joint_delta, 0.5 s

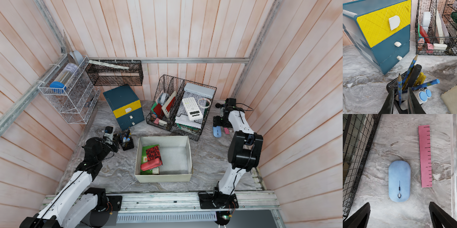R joints -12 106 85 -49 -1 -5, 420 -392 105, 34 -5 -94, -11 -99 1, 84. L joints -6 48 22 5 8 8, 312 250 164, 90 -23 -37, -28 -95 -9, 20. Camera -120 -55 886, 63 -1 -77, -2 -100 0

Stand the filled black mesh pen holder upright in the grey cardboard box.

R500500500500500500501 L664516735118722753541
